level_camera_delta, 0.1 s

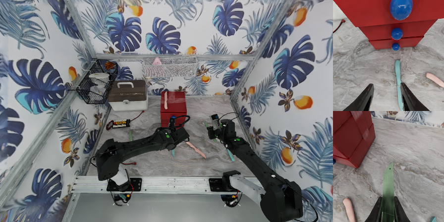R 289 717 436, -22 63 75, 96 0 28, 17. L 21 707 384, 0 73 68, 99 7 -7, 45. Camera 862, 0 77 63, 100 0 0

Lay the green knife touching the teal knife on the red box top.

R496475511499510500483 L508510487509495494507
